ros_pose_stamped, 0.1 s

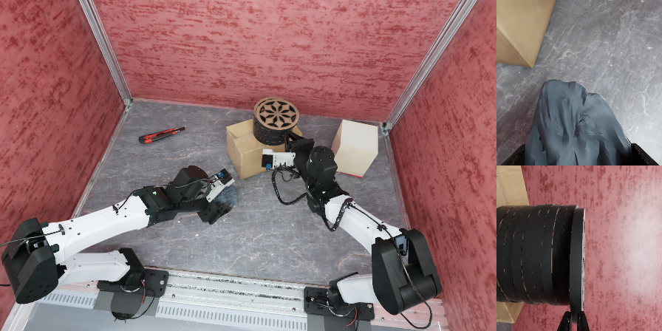R 403 -114 263, 90 42 -6, 5 3 100, 7. L 225 68 138, 45 -54 -71, -76 -65 0, 74. Camera -159 -31 904, 56 3 -83, 10 -99 3
right_pose: {position: {x: 0.4029, y: -0.1142, z: 0.2625}, orientation: {x: 0.390, y: 0.615, z: 0.577, w: 0.369}}
right_gripper: {position: 0.0065}
left_pose: {position: {x: 0.2255, y: 0.0684, z: 0.1381}, orientation: {x: 0.840, y: -0.388, z: 0.345, w: 0.161}}
left_gripper: {position: 0.0735}

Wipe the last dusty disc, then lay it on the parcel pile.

right_pose: {position: {x: 0.4057, y: -0.1143, z: 0.2635}, orientation: {x: 0.395, y: 0.619, z: 0.573, w: 0.363}}
right_gripper: {position: 0.0052}
left_pose: {position: {x: 0.2298, y: 0.0606, z: 0.0998}, orientation: {x: 0.833, y: -0.386, z: 0.360, w: 0.166}}
left_gripper: {position: 0.0322}
